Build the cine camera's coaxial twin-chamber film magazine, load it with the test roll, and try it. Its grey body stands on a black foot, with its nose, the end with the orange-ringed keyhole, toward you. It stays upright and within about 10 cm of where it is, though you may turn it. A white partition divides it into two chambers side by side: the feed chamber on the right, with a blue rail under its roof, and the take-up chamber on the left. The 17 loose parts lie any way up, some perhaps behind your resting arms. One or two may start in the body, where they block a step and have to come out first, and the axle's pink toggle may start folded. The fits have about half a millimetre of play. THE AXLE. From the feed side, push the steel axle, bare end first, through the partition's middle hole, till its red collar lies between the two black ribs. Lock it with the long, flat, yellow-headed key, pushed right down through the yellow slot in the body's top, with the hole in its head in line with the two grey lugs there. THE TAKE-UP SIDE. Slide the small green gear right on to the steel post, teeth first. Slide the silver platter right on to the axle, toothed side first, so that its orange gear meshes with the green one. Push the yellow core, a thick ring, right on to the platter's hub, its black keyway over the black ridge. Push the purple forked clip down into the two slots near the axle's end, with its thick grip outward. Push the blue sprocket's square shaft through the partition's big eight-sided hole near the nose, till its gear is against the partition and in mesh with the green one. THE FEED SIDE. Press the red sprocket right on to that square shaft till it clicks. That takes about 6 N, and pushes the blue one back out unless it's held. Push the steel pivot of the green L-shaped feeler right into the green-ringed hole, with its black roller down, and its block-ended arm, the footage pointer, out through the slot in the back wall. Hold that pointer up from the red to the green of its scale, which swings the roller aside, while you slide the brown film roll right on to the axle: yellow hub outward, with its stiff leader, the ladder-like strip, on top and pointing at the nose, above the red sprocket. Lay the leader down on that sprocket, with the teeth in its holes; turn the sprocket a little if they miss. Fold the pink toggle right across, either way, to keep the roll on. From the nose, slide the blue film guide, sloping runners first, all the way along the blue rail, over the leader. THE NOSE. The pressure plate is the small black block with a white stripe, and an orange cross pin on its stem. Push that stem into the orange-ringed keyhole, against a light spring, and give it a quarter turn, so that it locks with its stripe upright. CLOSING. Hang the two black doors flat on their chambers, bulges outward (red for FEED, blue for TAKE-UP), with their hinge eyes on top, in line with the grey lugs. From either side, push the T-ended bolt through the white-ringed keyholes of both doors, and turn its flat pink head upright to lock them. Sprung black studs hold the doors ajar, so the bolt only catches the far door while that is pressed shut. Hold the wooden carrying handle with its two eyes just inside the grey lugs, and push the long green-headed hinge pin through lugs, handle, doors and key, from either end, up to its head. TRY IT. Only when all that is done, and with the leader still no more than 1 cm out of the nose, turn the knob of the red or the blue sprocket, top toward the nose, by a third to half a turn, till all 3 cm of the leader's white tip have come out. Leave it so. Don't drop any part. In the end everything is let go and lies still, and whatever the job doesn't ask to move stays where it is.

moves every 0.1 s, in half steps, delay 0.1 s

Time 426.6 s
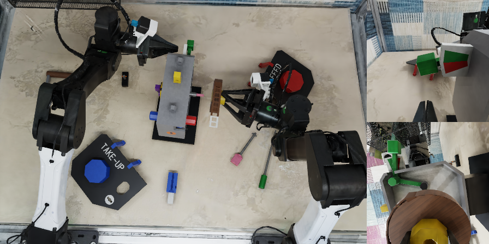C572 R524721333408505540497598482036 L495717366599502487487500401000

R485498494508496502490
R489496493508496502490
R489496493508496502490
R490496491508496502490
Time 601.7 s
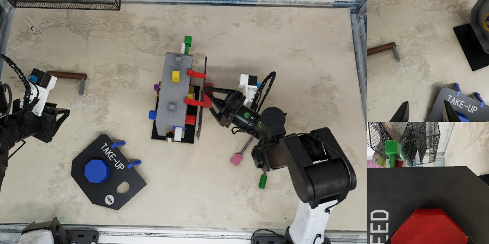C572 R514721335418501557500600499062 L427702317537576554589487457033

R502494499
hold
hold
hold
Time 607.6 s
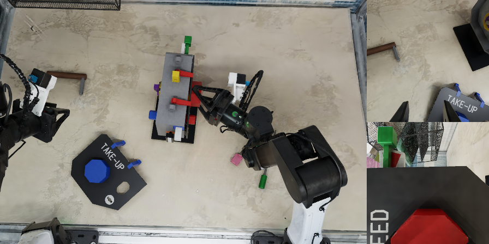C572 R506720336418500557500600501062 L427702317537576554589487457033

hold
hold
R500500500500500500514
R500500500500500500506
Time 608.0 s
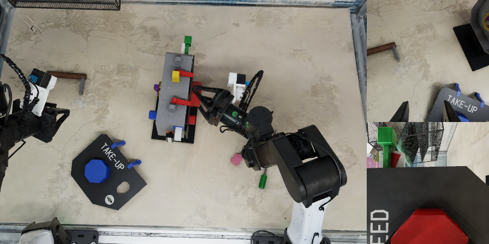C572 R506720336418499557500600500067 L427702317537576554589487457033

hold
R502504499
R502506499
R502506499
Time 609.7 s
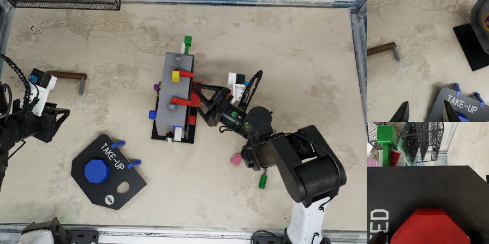C572 R506721336418500557500600500093 L427702317537576554589487457033

R519498491
R521490491
R516482488506498502500
R514478485508498502500
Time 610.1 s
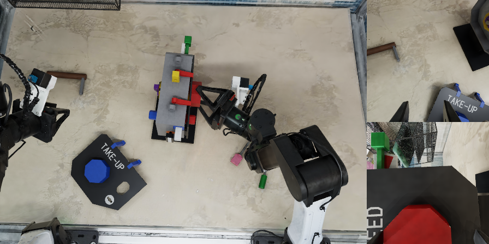C572 R510724335418503558501600496093 L427702317537576554589487457033

R514474487510498503500
R516470488510498503500
R516470488510496503500
R514470487510496503500
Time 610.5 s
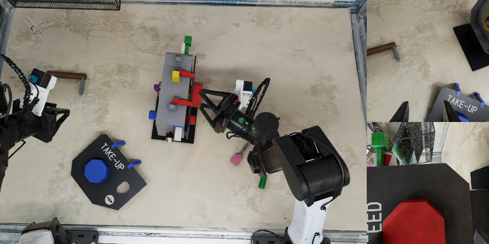C572 R512725333419503558501600496093 L427702317537576554589487457033

R508468492510496503500
R502468494510496503500
R499464496512498503500
R499466498512498503500
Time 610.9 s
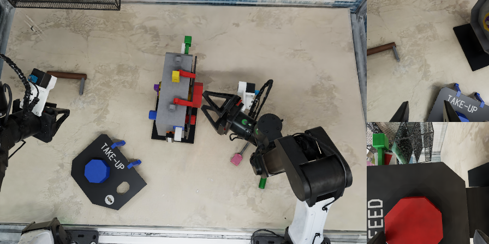C572 R513725332418503558501600496093 L427702317537576554589487457033

R501468498510498503500
R501466498510498503500
R501470498510498503500
R500482500506498502500
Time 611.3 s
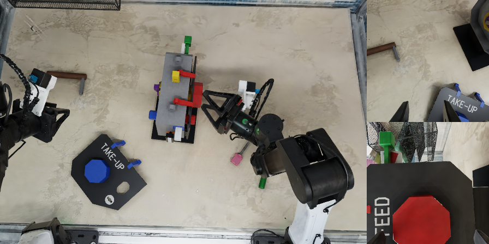C572 R513721332418500557500600499093 L427702317537576554589487457033

hold
hold
hold
hold
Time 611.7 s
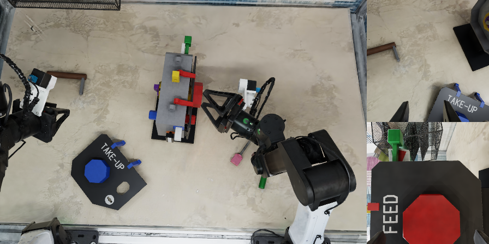C572 R513720332418500557500600500093 L427702317537576554589487457033

L518516488488492497500
L535532478477484494500
L545546464467474493500
L540556457460466494500
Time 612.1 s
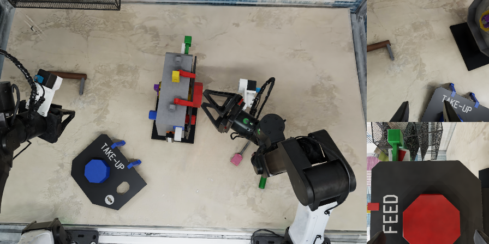C572 R513720332418500557500600500093 L433705315538578549590482459033

L532558451459458497500
L526558449459452499500
L521558444462450504500
L515556444463446507500
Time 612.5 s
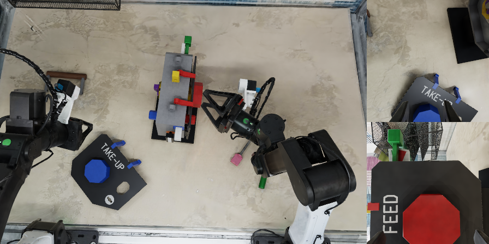C572 R513720332418500557500600500093 L441712308533586539594474477033

L509556442466444510500
L505554441470440513500
L500552440476438514540
L494550438481436518540
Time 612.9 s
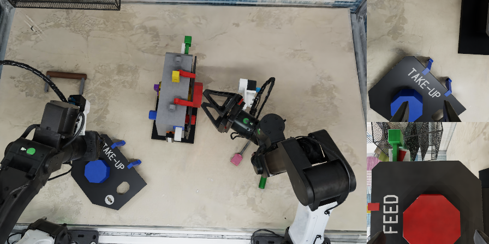C572 R513720332418500557500600500093 L447719299523592531597476500051

L484546442489434520530
L480544445492434521510
L472540449501434521505
L467536454507432520500
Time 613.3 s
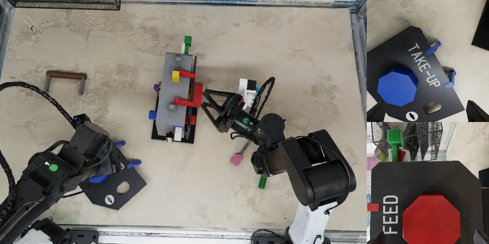C572 R513720332418500557500600500093 L449726289510595529595483525081

L461530459516434519500
L459524466523434516500
L457520474529438514500
L456516480534440511500
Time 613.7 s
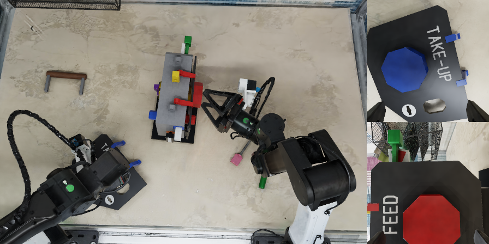C572 R513720332418500557500600500093 L449730282497593536588485546081

L456510492528454510500
L457510505525464509500
L461510514521472508500
L463514513518480509500
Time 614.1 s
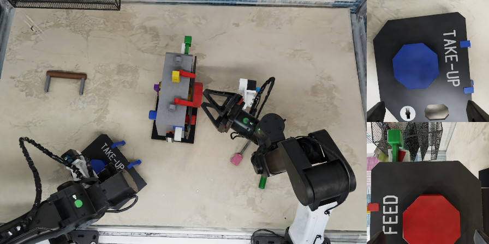C572 R513720332418500557500600500093 L446733281490589544579480558081

L470514513516484509500
L474514512516488509500
L476514512514490508500
L477512510512492509500
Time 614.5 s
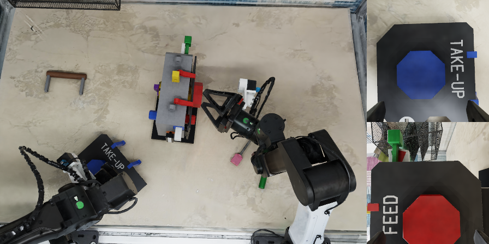C572 R513720332418500557500600500093 L445735282489587548575476562081

L477506508510494509500
L478502506508494510500
L476502504507496512500
L476502504505496512500
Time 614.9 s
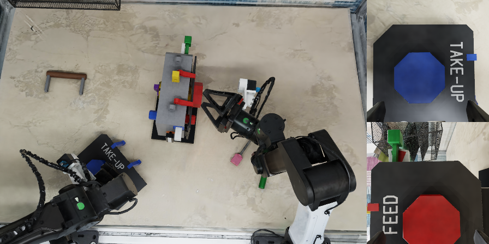C572 R513720332418500557500600500093 L445736283489586549574474562081

L477502502505496512500
L479502501503498511500
L484502500502498509500
L490502499500500506500
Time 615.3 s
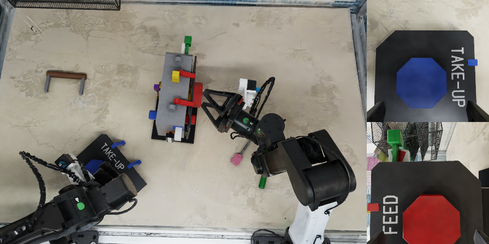C572 R513720332418500557500600500093 L443736283486584552574474563081

L494502498
L497502497
hold
hold
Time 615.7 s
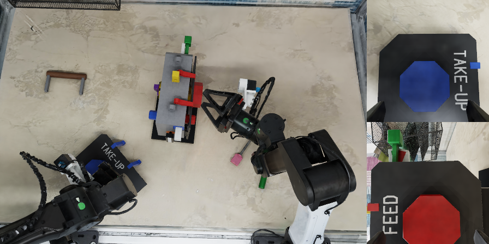C572 R513720332418500557500600500093 L443736283484584552574476563081

hold
hold
L498514508
L494526515499500498500
L495526517
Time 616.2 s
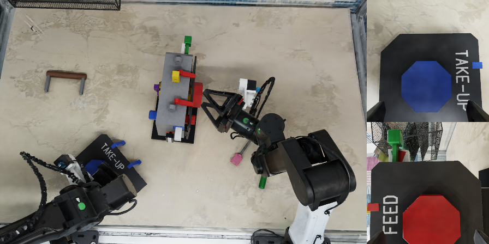C572 R513720332418500557500600500093 L441738283483584551574477563081

L503524521
L511520520500504494500
L513520520498504491500
L512518518498504491500
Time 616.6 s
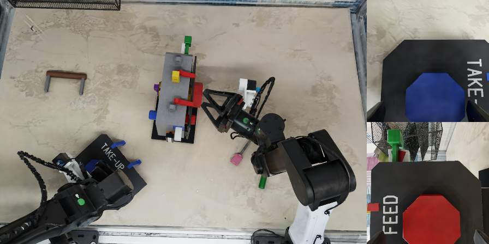C572 R513720332418500557500600500093 L439741286481584551574478564081

L513516514498506491500
L513514512498506493500
L513514514498504493500
L512516516500504494500
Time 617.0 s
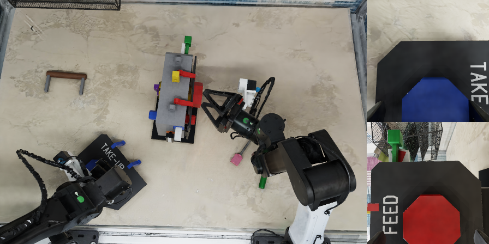C572 R513720332418500557500600500093 L439744287482584550574478564081

L511512511500504494500
L514506508500504492500
L514500508500502492500
L513500506500502494500
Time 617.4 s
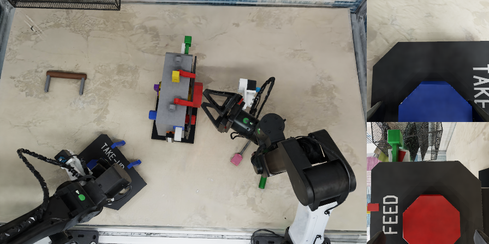C572 R513720332418500557500600500093 L439745288482584551574478563081

L511502505498502493500
L511502505498502493500
L509500505500502494500
L508500502
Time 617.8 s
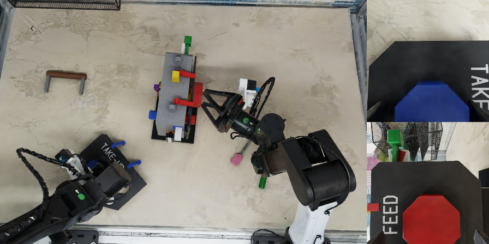C572 R513720332418500557500600500093 L440745288484585550574477563081

L506500502
hold
hold
hold
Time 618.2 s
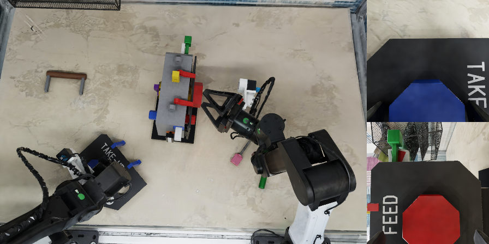C572 R513720332418500557500600500093 L440745288485585551574476562081

L498500499499500502460
L498500499499500502460
L498500499499500502460
L496500499499500502460
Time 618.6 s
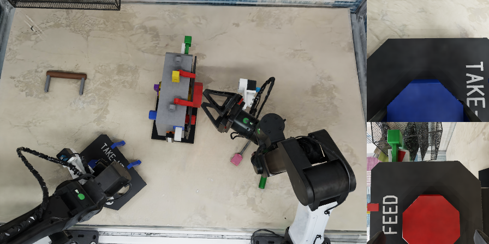C572 R513720332418500557500600500093 L441745289486585551574475562062

L496500499499500502460
L496500499499500502460
L496478499
L496454499
L499432502
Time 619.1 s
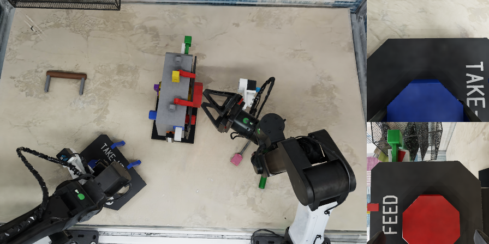C572 R513720332418500557500600500093 L439744288484586549575478563062

L505418505
L507438506
L501464502
L500484500
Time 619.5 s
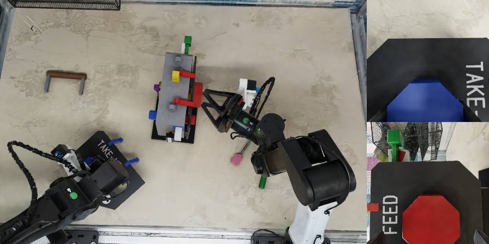C572 R513720332418500557500600500093 L440736288484585550575477562062

L503486503
L508484508503498495490
L510484509505498495490
L510484509506498493490
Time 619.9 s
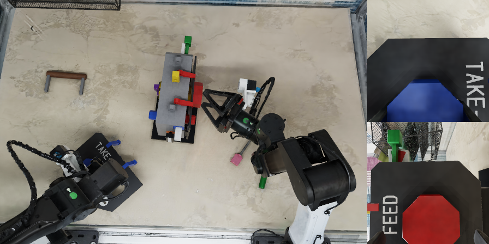C572 R513720332418500557500600500093 L439736288483586549575479563062

L508488508505498495490
L505494505
L503496505
L501498502
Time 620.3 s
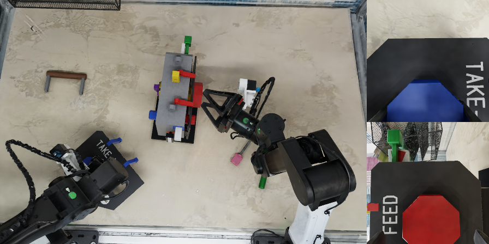C572 R513720332418500557500600500093 L440734288484585550574477563062

L501498504
L501498502
L501498502
hold
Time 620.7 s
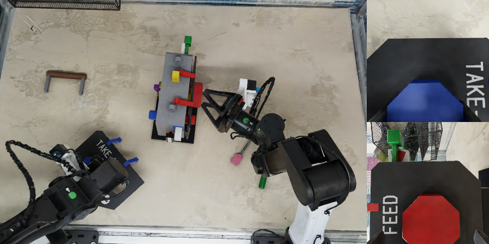C572 R513720332418500557500600500093 L440734288484585550574477563062

hold
L474500503490496489490
L447502506481492478490
L440500509481494464490
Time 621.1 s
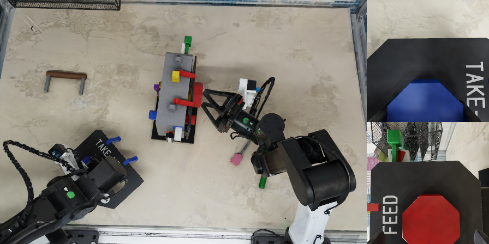C572 R513720332418500557500600500093 L436733290485586548568473568062

L456504503483508456490
L494506509492522452490
L519506522501528451490
L544496543512532447490
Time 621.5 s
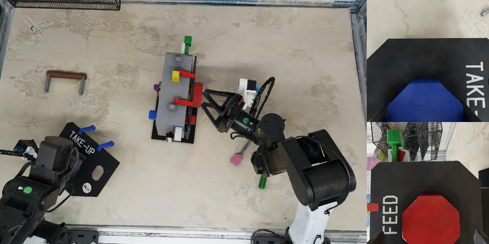C572 R513720332418500557500600500093 L425730293496589546555464575062

L556486563519530445490
L560476578525528445490
L562466587529526446490
L560452593538526444490
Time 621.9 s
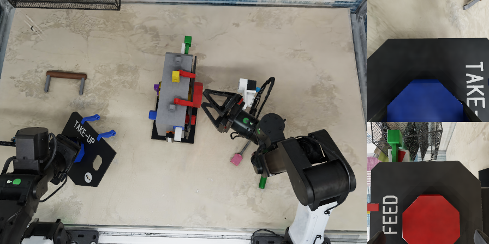C572 R513720332418500557500600500093 L429730302521584549548447570062

L554436599542524445490
L551428603544526443490
L552426601544528443490
L551424594544530443490
